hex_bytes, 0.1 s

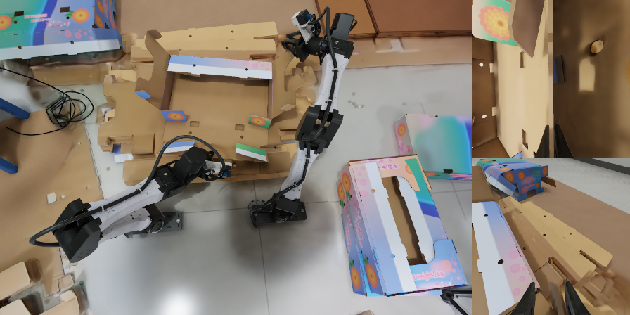R 198 707 711, -73 36 58, 59 -9 80, 28. L -61 889 357, 44 61 66, -7 75 -65, 3. Camera 1017, 3 93 36, 100 -3 0

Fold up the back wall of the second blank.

8057FF7F880B80885BBA8800800800800800800FFF
